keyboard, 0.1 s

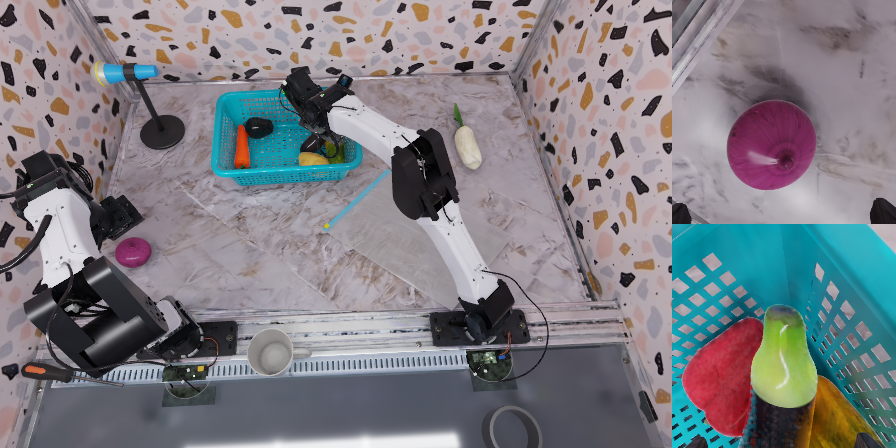R -17 758 688, 10 79 61, 88 21 -42, 64. L -449 725 362, -14 97 22, 73 -5 68, 88. Camera 842, 0 88 47, 100 0 0

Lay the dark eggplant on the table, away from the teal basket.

R> x1
